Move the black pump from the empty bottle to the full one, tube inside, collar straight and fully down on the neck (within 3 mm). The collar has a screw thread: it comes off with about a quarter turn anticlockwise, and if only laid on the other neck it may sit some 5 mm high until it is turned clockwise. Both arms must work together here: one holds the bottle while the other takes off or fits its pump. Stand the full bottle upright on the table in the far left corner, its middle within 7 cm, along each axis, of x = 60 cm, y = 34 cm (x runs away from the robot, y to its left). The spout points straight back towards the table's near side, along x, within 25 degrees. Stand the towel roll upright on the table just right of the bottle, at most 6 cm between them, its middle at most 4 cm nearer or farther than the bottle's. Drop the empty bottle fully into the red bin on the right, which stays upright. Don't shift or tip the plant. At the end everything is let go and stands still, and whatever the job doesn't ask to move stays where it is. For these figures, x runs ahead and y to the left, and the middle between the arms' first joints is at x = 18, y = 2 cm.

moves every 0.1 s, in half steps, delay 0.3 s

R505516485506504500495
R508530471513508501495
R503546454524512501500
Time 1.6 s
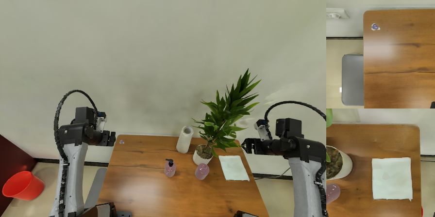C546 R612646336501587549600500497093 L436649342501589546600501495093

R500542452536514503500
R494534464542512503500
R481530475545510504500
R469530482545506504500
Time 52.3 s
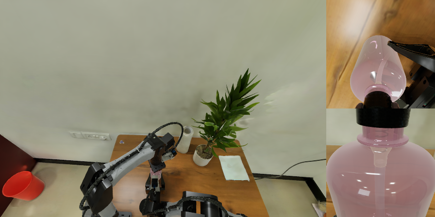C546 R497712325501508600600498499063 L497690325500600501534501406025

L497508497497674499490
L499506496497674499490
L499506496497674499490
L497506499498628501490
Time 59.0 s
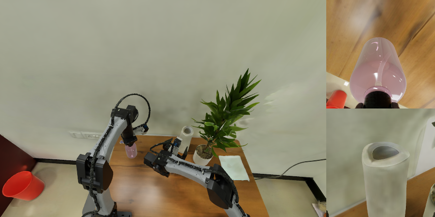C546 R530675354552518583584506446092 L459678354498600501553502415025

R507504501496502495500 L484466541514424488490
R504502500 L484466541514426488490
L484466541514426488490
L481466540514424488490
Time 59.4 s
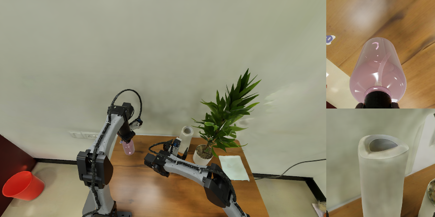C546 R532678354554519582583500445092 L453679359498600502577503437025

L481470538513426490490
L482472535513428490490
L490496530508440493490
L497514520504452494490
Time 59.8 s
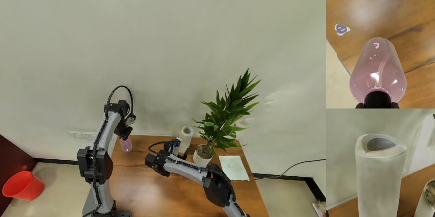C546 R532678354555519582583498445092 L449679363497600504590504458025

L503514518504464494490
L508518514504472494490
L510514513507478495490
L509510512507480495490
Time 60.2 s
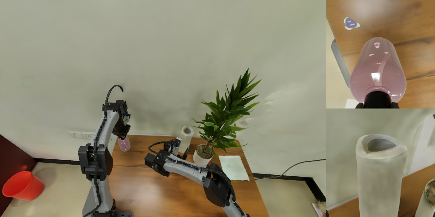C546 R532678354555519582583499445092 L446684365497600500597503478025

L509504512509480494490
L508498514509480496490
L509494516509480496490
L510496513509482496490
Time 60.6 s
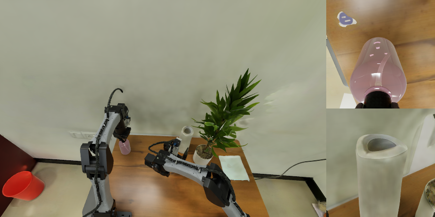C546 R532678354555519582583499445092 L446689364497600496598502479025

L510502513509482494490
L509506512509482494490
L509508512507482495490
L509508512507482495490
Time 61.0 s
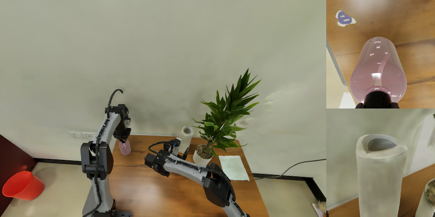C546 R532678354555519582583499445092 L446690364497600496598502479025

L511508511505482496490
L511508511505482496490
L509508512504482494490
L511508511504482494490
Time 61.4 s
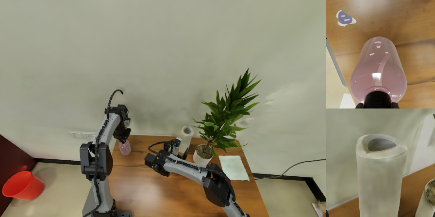C546 R532678354555519582583499445092 L446690364497600497598503480025

L512508513504482494490
L509508512505482496490
L509508512505482496490
L510508513505482496490
L512508513502482495490
L510508513502482495490
L512508513504482494490
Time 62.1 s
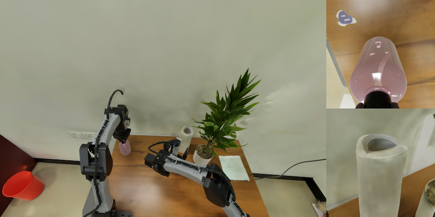C546 R532678354555519582583499445092 L446690364497600497598503480025

L510508515504482494490
R513512523505498496500 L505506507504490494534
R528526543512498493500 L497506499502498495534
R545528564513500490500 L498504501502496495527
R545502579518500497500 L503490507507494495500
R523470573521498504500 L508484514511492496500
R517460571522496506500 L512462513511490496500
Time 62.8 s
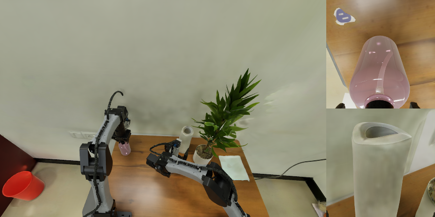C546 R537688358556517581583492445092 L444693362497600495597502477057

R526458571517498506500 L512438513509488494500
R527456562516500507500 L509408507515488494500
R521454552514498507500 L509390501521488494500
R503454533513494510500 L507396486519488494500
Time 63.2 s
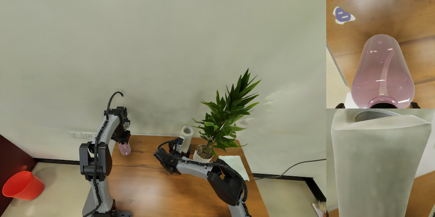C546 R541690365555514582583492445092 L444692363497600495597502475057

R496464517508492510500 L493394466525486492500
R494472507506494509500 L480388456533486491500
R494478502505494507500 L473396448534486488500
R496478501505494507500 L471408445533488487500
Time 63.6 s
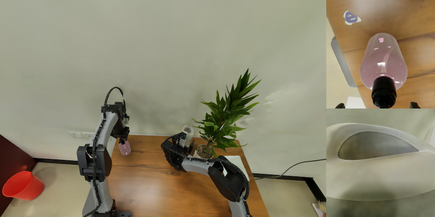C546 R545688373557510581582494443092 L444683363497600500597503475057

R496478501505494507500 L475422448533492485500
R497480499505494507500 L475430449533494485500
R497482499504496505500 L478432457533494485500
R497482499504498505500 L484432465533494485500
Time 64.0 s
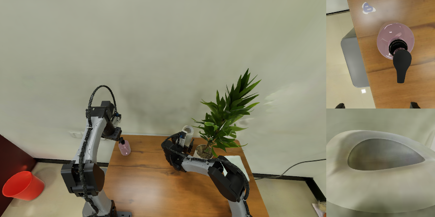C546 R545687374556510582583495444092 L437670354497599512597505478057

R498486501501498504492 L499446486527496487500
R500494500501500502492 L510462498521496487500
R500500500500500500484 L520472507516496487500
R500504500500500500484 L519476510514494488500
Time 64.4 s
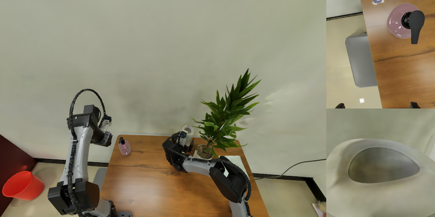C546 R544685374555510583584498445091 L429663345499598522598505479057

R500504500500500500484 L517474510515492490500
R500504500499500498484 L517472510515490490500
R500504500500500500484 L514474509513490490500
R500504500500500500484 L509478507510492494500
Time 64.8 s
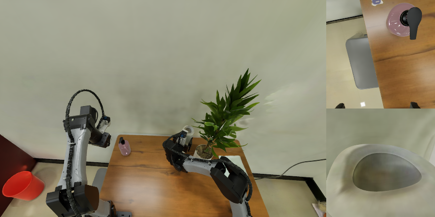C546 R544684374554510583584499446069 L430663344502597523597504477057

R502504499500500500492 L505482507507494497500
R502504499500500500492 L500488506506496498500
R502488499500500500492 L500494504
R500472500
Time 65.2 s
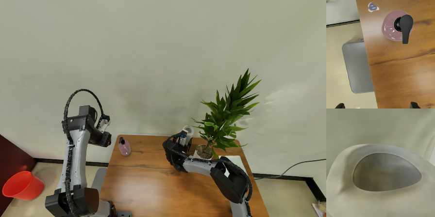C546 R544684374554510584584499446069 L431660344504596527598501480057

R495442498497498499490
R491412499498496501490
R489406500
R468412500503486507490
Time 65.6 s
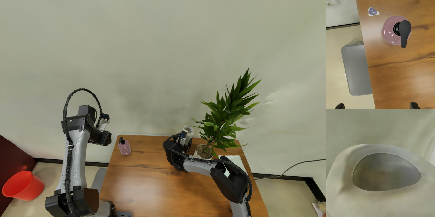C546 R544684374554510584584497446069 L432659345505596529598501481057

R447432497500474504490
R418454494498460501490
R401462494499452503490
R395462495501448504490
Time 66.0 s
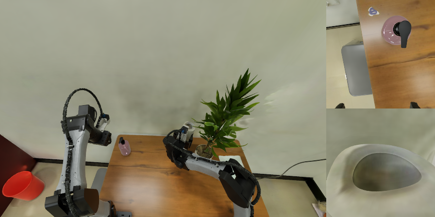C546 R543674374551511585586498449069 L432659345505596529598501481057

R396466494502446506490
R398466493502444506490
R396464492505442507490
R393462491506442509490
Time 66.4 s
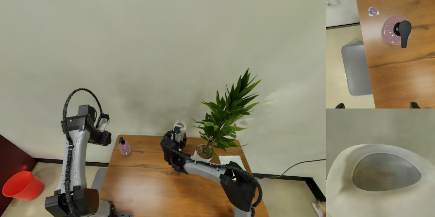C546 R529672373531514594595495470068 L432659345505596529598501481057

R392460487508442510490
R389460486508440510490
R387460487508440510490
R384462486507440508490
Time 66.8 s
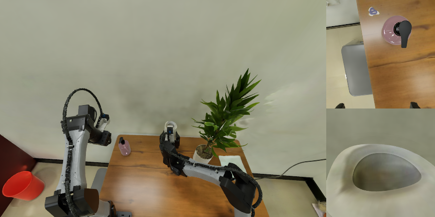C546 R516672372505516599600495496068 L432659345505596529598501481057

R380462486508440510490
R374460486508440510490
R371466485508438510490
R375472483507440508490
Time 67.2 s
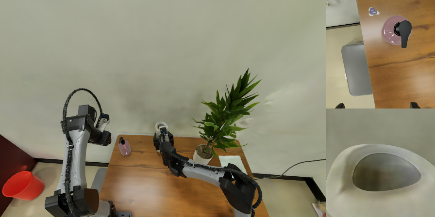C546 R502671370478517596597496523068 L432659345505596529598501481057

R385474481507444508490
R403474485507454508490
R419474485507460508490
R430476487507466506490
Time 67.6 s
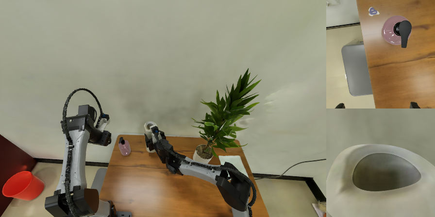C546 R487669368453516587588498548068 L432659345505595529598501481057

R438478490505470507490
R446480494504476505490
R455482496504480505490
R462484498506484504490
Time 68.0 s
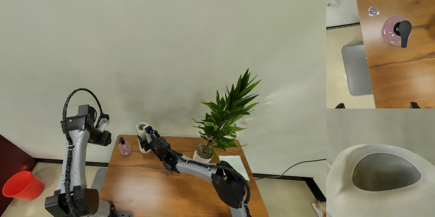C546 R477668366438515577578499563068 L432659345505595529598501481057

R467486498506486504490
R465484499506486504490
R465482499504486505490
R468480502505486507490
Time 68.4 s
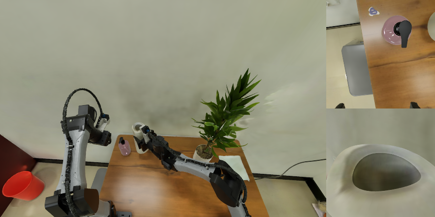C546 R472668365432515571572500569068 L431659345505596529598501481057

R475480501505490507490
R479484502504494505490
R484484502504496505490
R484482504506496504490
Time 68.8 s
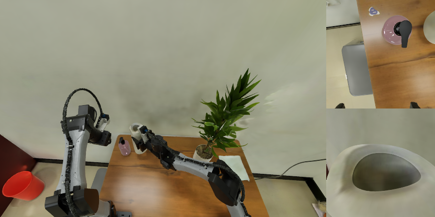C546 R469668364427515567568500573068 L431659345505596529598501481057

R485480506507496506490
R485480506507496506490
R489482504505498507490
R494486500504498505490
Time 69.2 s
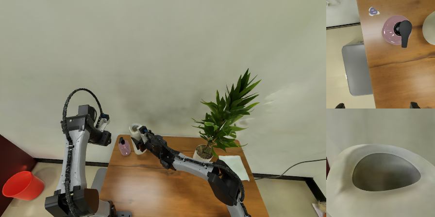C546 R469668364427515567567500574068 L431659345505596529598501481057

R496488501
R498488501
R498490501
R500496500
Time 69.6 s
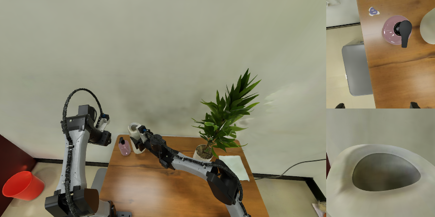C546 R467667364426514566567500575068 L431659345505596529598501481057

hold
hold
hold
hold
